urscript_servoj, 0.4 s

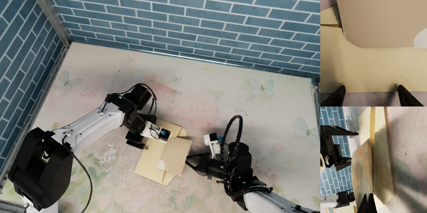R joints 20 108 37 29 -52 54, 301 -55 38, 16 90 -41, -7 -41 -91, 1. L joints -21 122 86 -49 24 79, 359 88 20, -7 -40 -91, -98 19 -1, 80. Camera 159 6 763, 41 8 -91, 19 -98 0
servoj([0.3460, 1.8783, 0.6391, 0.4974, -0.9069, 0.9385]) # right
rq_move(251) # right
servoj([-0.3711, 2.1323, 1.5054, -0.8580, 0.4182, 1.3704]) # left
rq_move(36) # left

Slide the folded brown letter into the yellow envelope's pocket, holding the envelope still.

servoj([0.3851, 1.9694, 0.6371, 0.6870, -0.8995, 1.0443]) # right
rq_move(255) # right
servoj([-0.3787, 2.1551, 1.5038, -0.8623, 0.4102, 1.3725]) # left
rq_move(35) # left
